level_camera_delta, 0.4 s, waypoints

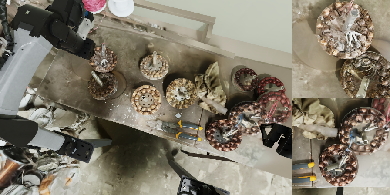R 376 449 10, 14 89 44, 94 2 -33, 93. L -225 537 316, 0 96 29, 93 10 -34, 53. Camera 762, 0 97 24, 100 -1 0

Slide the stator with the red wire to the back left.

L552554570493492519499
